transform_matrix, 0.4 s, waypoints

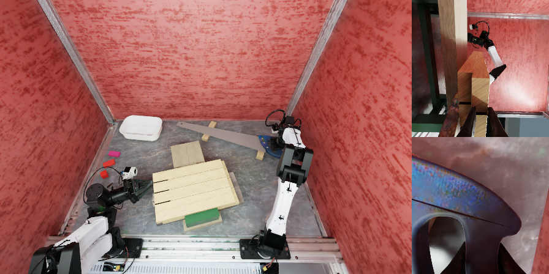R 511 -476 31, 31 -12 -94, 10 -98 16, 28. L 203 168 186, 40 -92 1, 4 3 100, 12. Camera -124 -61 885, 64 0 -77, 1 -100 0
right matrix: 0.946 0.098 0.309 0.511 0.142 -0.982 -0.122 -0.476 0.292 0.159 -0.943 0.031; gripper: 0.028
left matrix: 0.916 0.037 0.399 0.203 0.399 0.025 -0.917 0.168 -0.044 0.999 0.008 0.186; gripper: 0.012

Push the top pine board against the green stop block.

right gripper: 0.000
left matrix: 0.940 0.026 0.341 0.202 0.340 0.015 -0.940 0.152 -0.030 1.000 0.005 0.188
